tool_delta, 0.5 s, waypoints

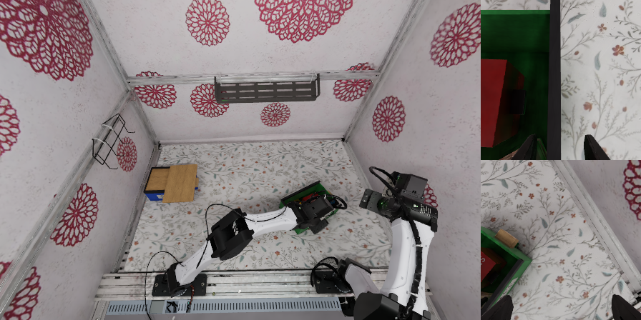R 469 663 328, 26 83 50, 88 1 -48, 83. L 310 823 342, 57 77 28, 44 0 -90, 42. Camera 888, -2 77 64, 100 3 0

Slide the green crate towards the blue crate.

R503502497499502501499 L515497494500505500499
